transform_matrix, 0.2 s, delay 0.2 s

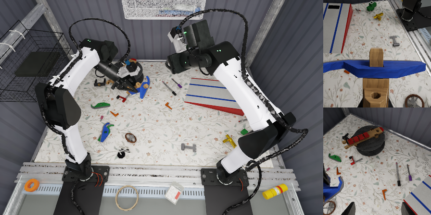R 346 -71 348, 60 48 -64, 58 -81 -7, 54. L 296 82 246, -22 -77 -60, -96 26 1, 22. Camera -189 -47 818, 56 3 -83, 3 -100 -1
right matrix: 0.555 0.579 0.597 0.346 0.327 -0.812 0.483 -0.071 0.765 -0.073 -0.640 0.348; gripper: 0.054
left matrix: -0.149 -0.964 -0.218 0.296 -0.582 0.264 -0.769 0.082 0.799 0.012 -0.601 0.246; gripper: 0.022

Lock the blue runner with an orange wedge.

right matrix: 0.814 0.288 0.504 0.370 0.085 -0.918 0.388 -0.066 0.574 -0.273 -0.772 0.307
left matrix: -0.159 -0.959 -0.233 0.296 -0.579 0.282 -0.765 0.082 0.799 0.014 -0.601 0.226; gripper: 0.000
